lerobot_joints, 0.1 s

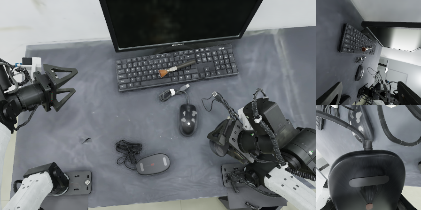R joints 35 35 41 -68 -21 73, 87 -175 144, 15 53 -83, -49 -69 -53, 61. L joints 13 59 43 -35 57 -44, 265 224 196, 51 -75 -43, 26 -34 90, 83. Camera -16 -2 821, 31 -1 -95, -5 -100 0
{"right_j1.pos": 35.0, "right_j2.pos": 34.9, "right_j3.pos": 40.8, "right_j4.pos": -68.3, "right_j5.pos": -20.5, "right_j6.pos": 72.9, "right_grip.pos": 65, "left_j1.pos": 12.6, "left_j2.pos": 59.4, "left_j3.pos": 42.6, "left_j4.pos": -35.0, "left_j5.pos": 57.0, "left_j6.pos": -44.1, "left_grip.pos": 88}

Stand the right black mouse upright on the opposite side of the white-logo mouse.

{"right_j1.pos": 28.4, "right_j2.pos": 34.4, "right_j3.pos": 42.3, "right_j4.pos": -60.9, "right_j5.pos": -36.5, "right_j6.pos": 62.9, "right_grip.pos": 51, "left_j1.pos": 12.6, "left_j2.pos": 59.4, "left_j3.pos": 42.6, "left_j4.pos": -35.0, "left_j5.pos": 57.0, "left_j6.pos": -44.1, "left_grip.pos": 90}
